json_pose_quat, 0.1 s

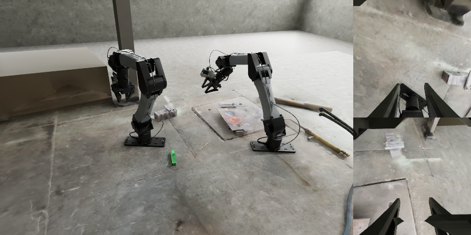R 403 4 115, -9 73 -68, 95 27 16, 60. L 149 441 154, 17 14 -97, 66 -75 0, 49. Camera -862 96 675, 85 6 -52, 7 -100 0
{"right": {"position": [0.403, 0.004, 0.115], "rotation": [0.271, -0.526, -0.750, -0.297], "gripper": 0.060}, "left": {"position": [0.149, 0.441, 0.154], "rotation": [0.038, -0.930, -0.351, -0.105], "gripper": 0.049}}

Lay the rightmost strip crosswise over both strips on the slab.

{"right": {"position": [0.373, 0.077, 0.130], "rotation": [0.313, -0.482, -0.760, -0.305], "gripper": 0.070}}
